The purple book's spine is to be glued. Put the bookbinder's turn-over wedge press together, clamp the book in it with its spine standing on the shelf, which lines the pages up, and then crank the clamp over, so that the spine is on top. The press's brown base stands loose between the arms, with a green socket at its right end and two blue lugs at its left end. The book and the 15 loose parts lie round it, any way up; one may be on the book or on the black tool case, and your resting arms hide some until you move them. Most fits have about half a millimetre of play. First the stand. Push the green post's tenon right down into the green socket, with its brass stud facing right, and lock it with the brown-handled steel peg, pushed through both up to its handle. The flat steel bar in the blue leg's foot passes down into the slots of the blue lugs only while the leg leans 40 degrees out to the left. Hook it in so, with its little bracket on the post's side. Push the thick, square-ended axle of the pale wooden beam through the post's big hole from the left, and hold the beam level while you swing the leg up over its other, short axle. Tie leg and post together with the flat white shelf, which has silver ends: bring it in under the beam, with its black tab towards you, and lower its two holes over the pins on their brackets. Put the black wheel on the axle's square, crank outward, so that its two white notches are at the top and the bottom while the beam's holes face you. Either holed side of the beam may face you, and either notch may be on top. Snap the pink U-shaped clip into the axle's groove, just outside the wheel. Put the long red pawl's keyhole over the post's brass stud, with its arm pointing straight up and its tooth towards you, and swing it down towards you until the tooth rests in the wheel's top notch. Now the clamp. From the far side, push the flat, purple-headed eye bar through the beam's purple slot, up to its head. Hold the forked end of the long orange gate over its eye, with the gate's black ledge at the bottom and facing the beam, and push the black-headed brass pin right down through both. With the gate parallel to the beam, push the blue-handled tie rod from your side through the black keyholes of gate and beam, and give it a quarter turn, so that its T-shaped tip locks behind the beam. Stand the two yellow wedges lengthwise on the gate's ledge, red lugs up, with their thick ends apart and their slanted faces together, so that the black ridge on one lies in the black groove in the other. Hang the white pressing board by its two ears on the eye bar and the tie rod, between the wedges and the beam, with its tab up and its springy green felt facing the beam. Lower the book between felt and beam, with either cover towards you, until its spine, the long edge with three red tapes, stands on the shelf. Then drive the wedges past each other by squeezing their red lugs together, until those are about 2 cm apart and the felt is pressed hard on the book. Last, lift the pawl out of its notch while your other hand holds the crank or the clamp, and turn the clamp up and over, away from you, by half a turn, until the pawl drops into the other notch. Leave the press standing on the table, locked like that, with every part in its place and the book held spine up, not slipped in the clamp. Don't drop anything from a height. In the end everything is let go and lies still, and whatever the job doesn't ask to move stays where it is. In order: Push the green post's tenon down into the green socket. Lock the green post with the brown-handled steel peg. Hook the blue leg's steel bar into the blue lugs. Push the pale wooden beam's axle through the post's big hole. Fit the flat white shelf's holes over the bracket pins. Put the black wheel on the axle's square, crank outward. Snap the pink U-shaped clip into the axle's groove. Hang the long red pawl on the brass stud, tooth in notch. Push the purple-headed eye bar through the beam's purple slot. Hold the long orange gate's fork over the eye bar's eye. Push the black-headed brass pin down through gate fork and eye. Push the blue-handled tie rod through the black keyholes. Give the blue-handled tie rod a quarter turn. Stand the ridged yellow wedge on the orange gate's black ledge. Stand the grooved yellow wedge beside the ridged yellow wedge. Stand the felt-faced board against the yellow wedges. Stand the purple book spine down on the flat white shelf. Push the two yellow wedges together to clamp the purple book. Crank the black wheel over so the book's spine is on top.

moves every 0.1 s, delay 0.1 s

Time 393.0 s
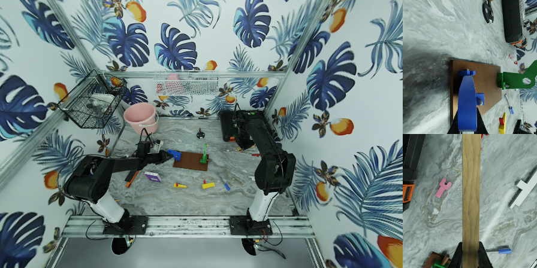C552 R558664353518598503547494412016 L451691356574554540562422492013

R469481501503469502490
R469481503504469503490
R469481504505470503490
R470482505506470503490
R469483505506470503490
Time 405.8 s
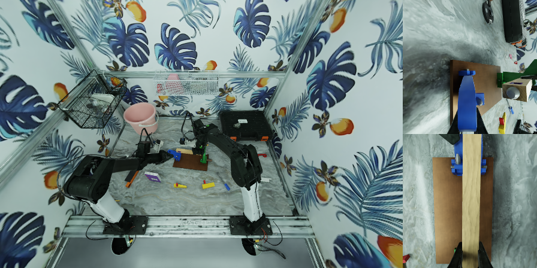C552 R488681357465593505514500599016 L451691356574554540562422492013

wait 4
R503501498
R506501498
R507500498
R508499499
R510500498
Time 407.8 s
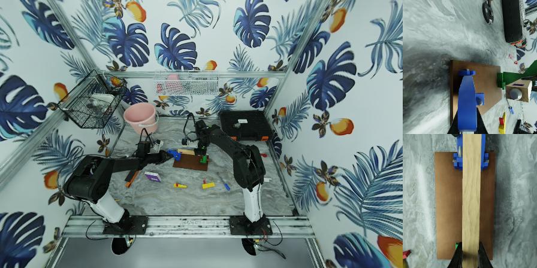C552 R491681356464593505514500599016 L451691356574554540562422492013

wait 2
R501500500
R502500500
R502500501
R503500500
R503500500
R504500501
R503500500
R502500500
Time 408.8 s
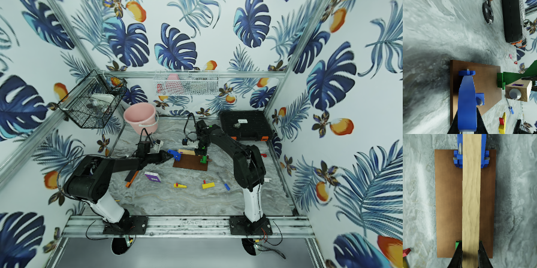C552 R492681356465593504513500599016 L451691356574554540562422492013

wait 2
R500499500500499501490 L502499499501500505490
R498499500 L504497499502499510490
L506494500504499517490
L507493500505499523490
L508493500505500525490
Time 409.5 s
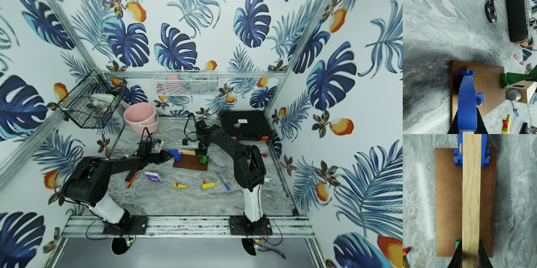C552 R492681356465593504513500599016 L453690355566562542571430492013

L508494499504500527490
L508495499504500526490
L508495499504500524490
L506497499503500518490
L505497499503500516490
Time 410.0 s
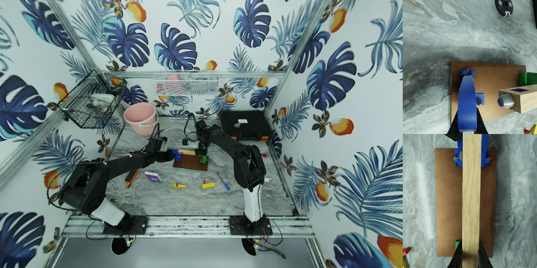C552 R492681356465593504512500599016 L456688355543578545589457489013

L505498499502500515490
L505498500502500515490
L505498500502500515490
L503498500501500510490
L501499500501501506490
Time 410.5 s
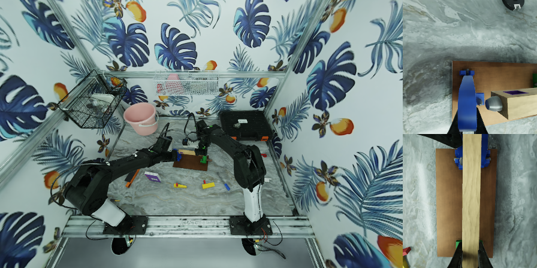C552 R492681356464593504512500599016 L458687355527584548596475489013

hold
L502498502
L501498502
L501498502
L501498502
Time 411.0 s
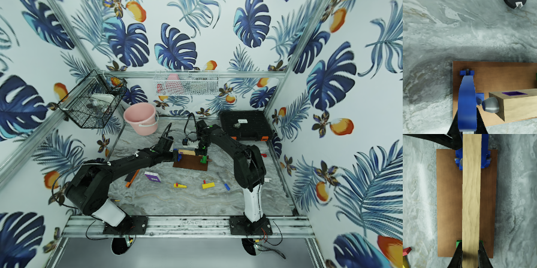C552 R492681356464593504512501599016 L458687355526584548596477488013

L502498501
L502498501
L502498501
L501498502
L501498502
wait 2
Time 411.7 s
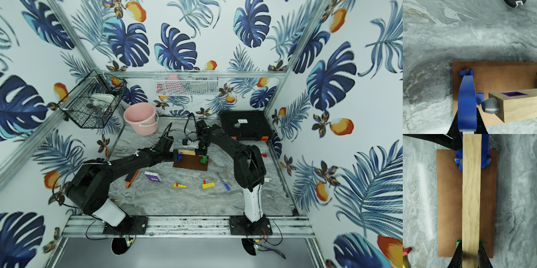C552 R492681356464593504512501599016 L458687355526584547597477487013

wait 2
R500500501500501499490
L500500500
hold
L500500500499500500490
hold
L500500500499500501490
L501500499500500502490
L501500499500500503490
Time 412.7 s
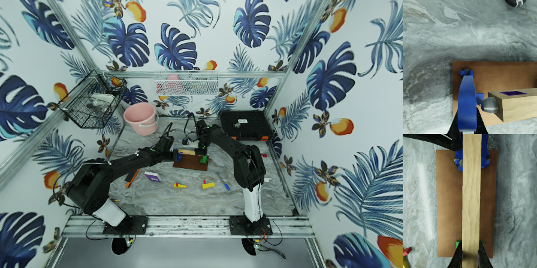C552 R492681356464593504513501599016 L458687355526585547597478487013

L501500500500499504490
L501500500500499505490
L501500500501499506490
L501500500501499507490
L501500500501499507490
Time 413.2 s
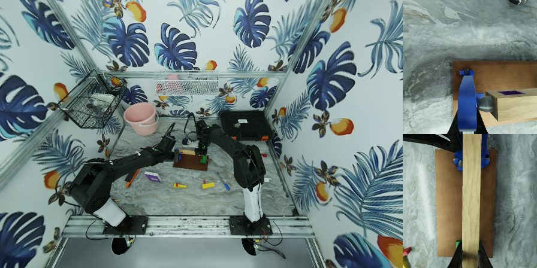C552 R492681356464593504513501599016 L458687355520586548598484487013

L502500500501499507490
L501500500501499507490
L501500500501499508490
L502500500501499508490
L502500500501499508490
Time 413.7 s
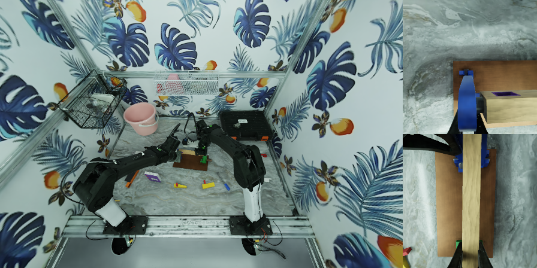C552 R492681356465593504513501599016 L460687354512587548599494487013

L502500500501499508490
L501500500501499506490
L500500500501499503490
hold
hold
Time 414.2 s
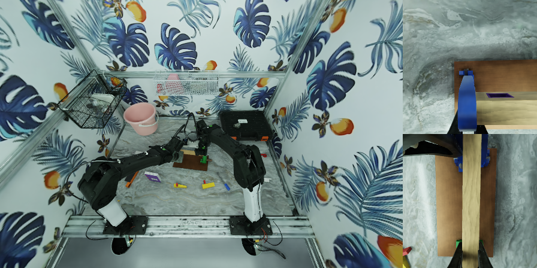C552 R492681356465594504513501599016 L460687354506587549599501487013

hold
R500500500500500500514 L500500500500499500519
R500500500500500500509 L500500500500499500519
R500500500500500500507 L500500500500499500516
R501504497 L505495504502500497500
R501505495 L507493505503500496500
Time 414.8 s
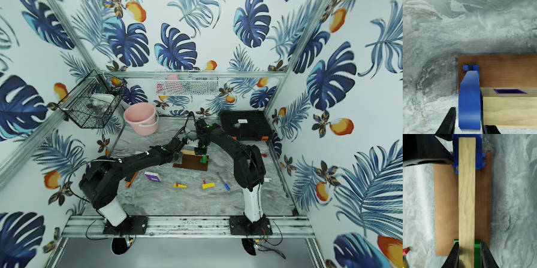C552 R492680357465593506513499599025 L458689353501588547599505487030

R502505495 L507493505503500496500
R502505495 L507493505503500496500
R502505496 L506494504503500496500
R501504496 L504494503502500497500
R500502498 L503496502
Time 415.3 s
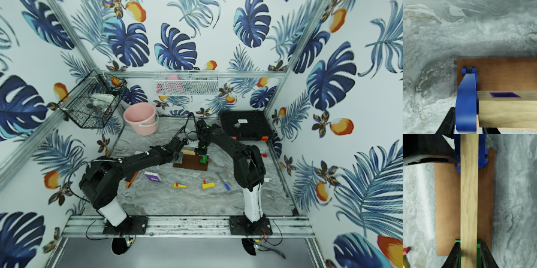C552 R492681356465594505513500599025 L459688354503587549599503488030

L502496500
L502497500
L501497500
L501497500
L501497500
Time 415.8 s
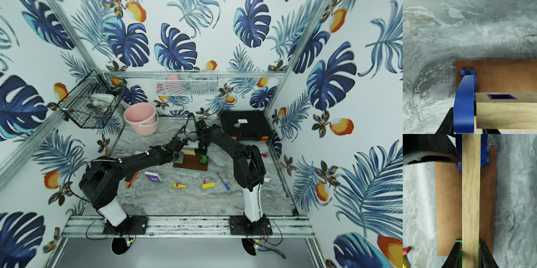C552 R492681356465594504513501599025 L460688354504587549599502488030

L500497500
L500497500
hold
hold
hold
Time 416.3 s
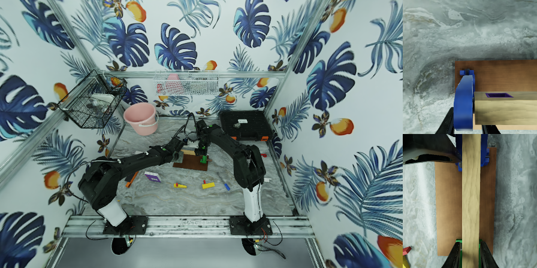C552 R492681356465594504513501599025 L460687354505587549599502488030

hold
R501497500
R502494500
R504491500
R505488500
R506484500
R507479502
R508470502
R509463502
R508468501 L500497498
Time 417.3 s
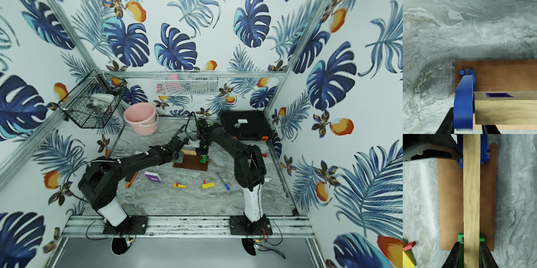C552 R494677356466594503514502599025 L460687354505587549599502488030

R505476499 L500493497
R504486498 L500490496
R502491498 L501487495501500499500
R501491500 L500481492
R501491501 L499478489
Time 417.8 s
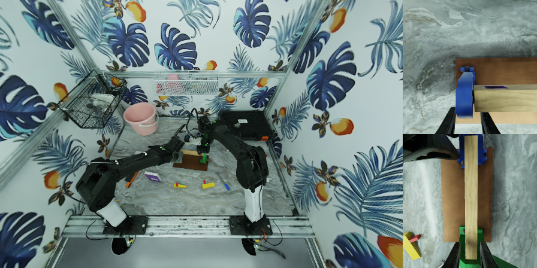C552 R496674355466594503514502599025 L460684352505587549599502487030

R501491502 L486481490
R501493502 L473486492
R501495501 L461497496
R500497500 L451510497498500502500
L450518498497502503500
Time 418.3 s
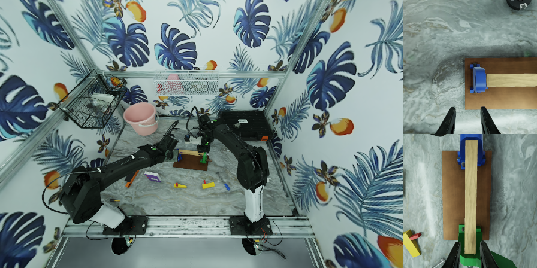C552 R496671356465594504513501599025 L450677350506586551599500490030

L468516499498504502500
L471511502500505500500
L470509504501505500500
L460511504500505500500
L469509503500504500500
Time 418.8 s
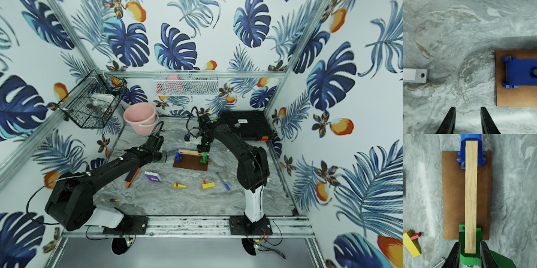C552 R496671356465594504513501599025 L434681351504587549599501490030

L471510502500506500500
L470511502501506499500
L461512502500506499500
L469510502501505500500
L472509502501506500500
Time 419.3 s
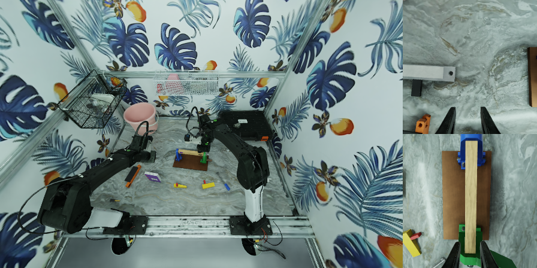C552 R496671356465594504513501599025 L418683352504587549600501490030

L471510502501507499500
L464511502501506499500
L471510502501505500500
L478511501500506500500
L482512501500507499500
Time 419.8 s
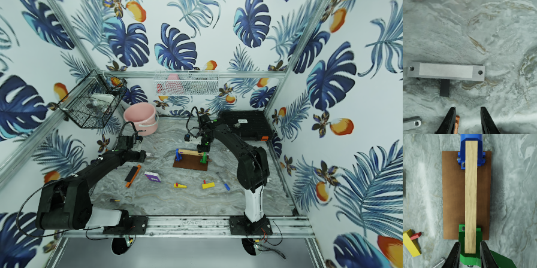C552 R496671356465594504513501599025 L406684353505587550599501488030

L479514501499506499500
L480515501499505499500
L488514500499505499500
L492511501499504499500
L493510502499504499500
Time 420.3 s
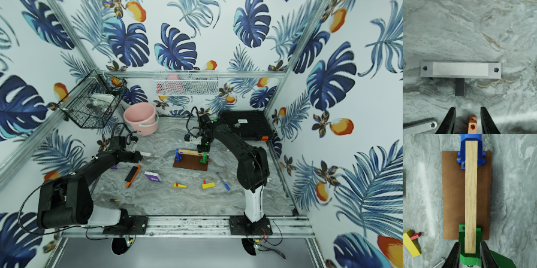C552 R496671356465594504513501599025 L399685353506587550599501485030

L492511502499503498500
L491510502499503498500
L492508503500503498500
L492507504500503499500
L494506505
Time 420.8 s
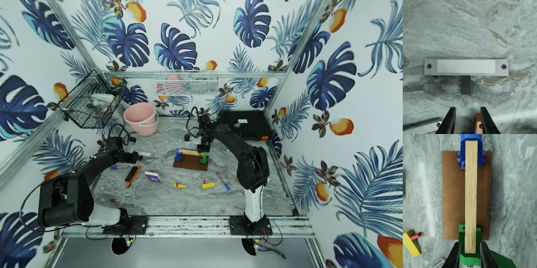C552 R496671356465594504513501599025 L395687352507587548599500484030

L497505505
L499504505
L500504504
L499504504
L499504504
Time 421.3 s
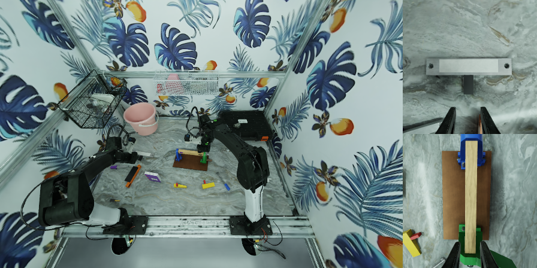C552 R496671356465594504513501599025 L395688353508587548599500483030

L499503504
L500501503
L500500503
hold
hold
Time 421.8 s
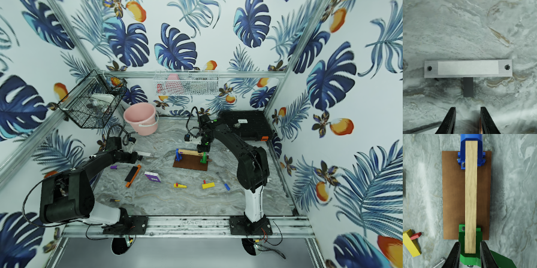C552 R496671356465594504513501599025 L394688354509587548598499482030

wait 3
L500505500
L501509501
L501517503
L502521503
L503523502
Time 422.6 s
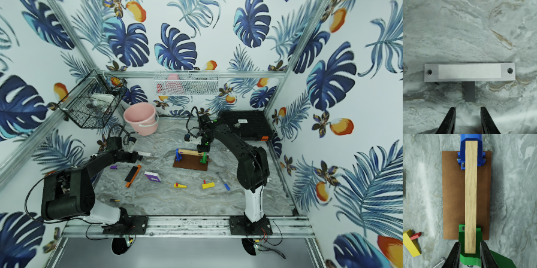C552 R496671356465594504513501599025 L394691356509587549598500482030

L504520498
L504518497
L504516497
L504517496
L504516495
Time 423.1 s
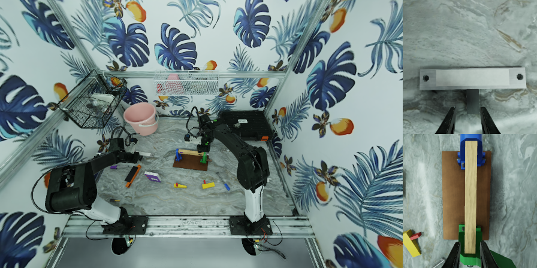C552 R496671356465594504513501599025 L393695358509586550598500482030

L505516494
L505515494
L505516493
L505515493
L504513492497499499500
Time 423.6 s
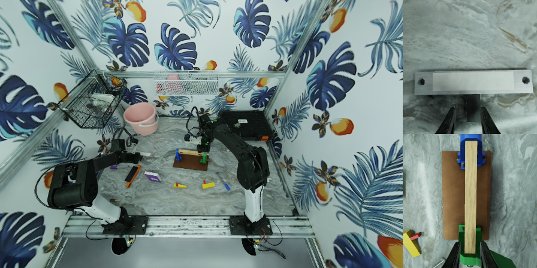C552 R496671356465594504513501599025 L394698359509586550598500482030

L504511492
L504510491
L505510491497500499500
L505510490497500499500
L505510490496500499500
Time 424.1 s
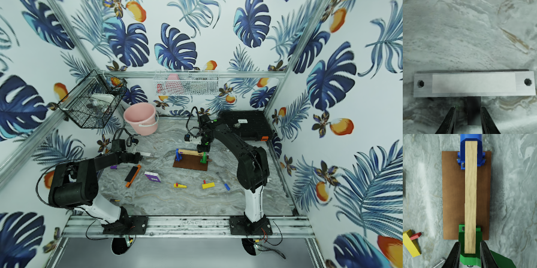C552 R496671356465594504513501599025 L394699359509586551598500482030

L504509492497499499500
L503505495
L502503497
hold
hold
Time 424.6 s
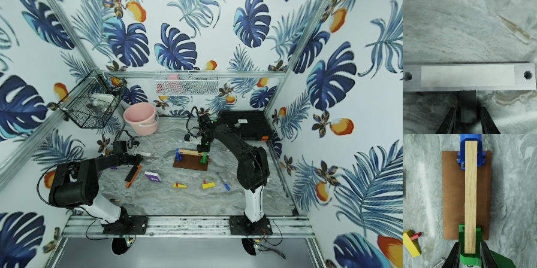C552 R496671356465594504513501599025 L395701356510587548598498483030

hold
L499499500500500501469
L499499500500500501469
L499499500500500501482
L499499500500500501482
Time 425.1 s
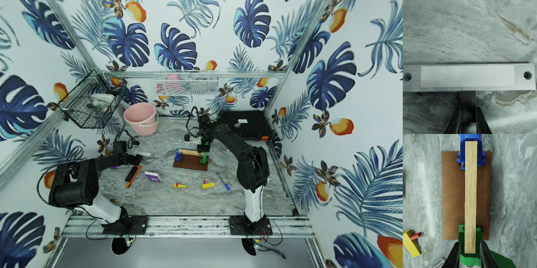C552 R496671356465594504513501599025 L395701357510587548598498483018

L499499500500500501482
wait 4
R508498502501503499500 L500493500
R515495505501506500500 L500487500
R526491508503509500500 L503474498
R536486509504512500500 L505462498
R542481509506513500500 L516459496
R543477510507514500500 L526461495502499499490
R538480508506512500500 L529472491
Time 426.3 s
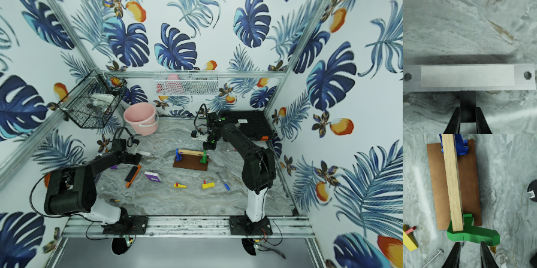C552 R508667360465593513527497596025 L399692354509588547598500481018

R525488504504508499500 L531479487499498498490
R512496500502504499500 L531481486499496499490
R505500497 L534481483499496499490
R502500496 L525486487499496499490
R502499496 L522488486499495499490
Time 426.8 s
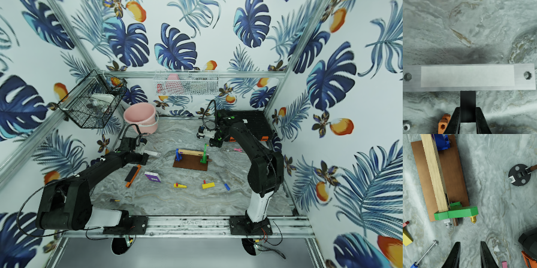C552 R514664362466592518534495594025 L415685349511588546597500478018

R502499496 L524488484498494499490
R502498496 L531485482498495499490
R501497498 L524485487499496499490
R500497499 L522484489500495499490
L525482491501494499490
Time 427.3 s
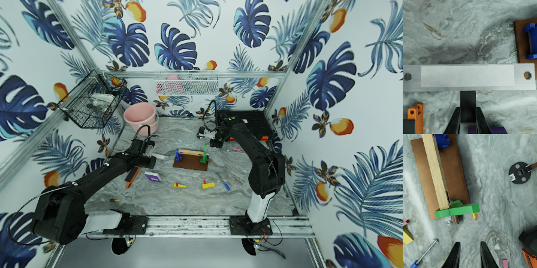C552 R515664362467592519535494594025 L426684341509591541598499479018

L534476491502495499490
L526476496503495498490
L524479497503494498490
L526483495503493498490
L534485492503494499490
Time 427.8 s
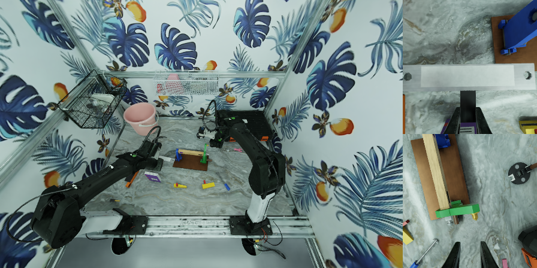C552 R515664361467592519535494594025 L438680336509591540598500479018

L540488494503495498490
L539493496503494498490
L538497497503493499490
L538500498504493498490
L539501501505493498490
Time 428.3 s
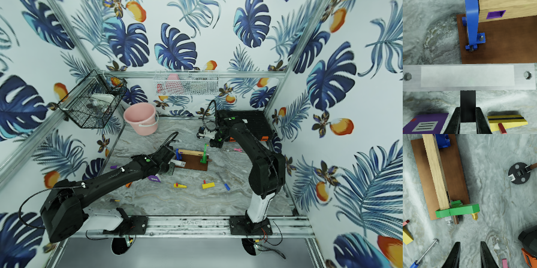C552 R515664361467592519535494594025 L456681330509591541597500477018

L540502503506493497490
L529498507506494497490
L530497508507494496490
L530496508507494496490
L532498508507495496490
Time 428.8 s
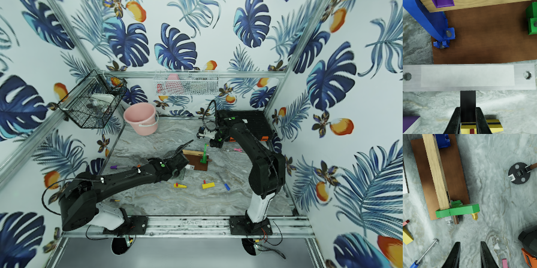C552 R515664361467592519535494594025 L468684327508590543598501479018

L527498507506496496490
L521497510505496497490
L518496513505496497490
L518496513505496497490
L516497511505497497490
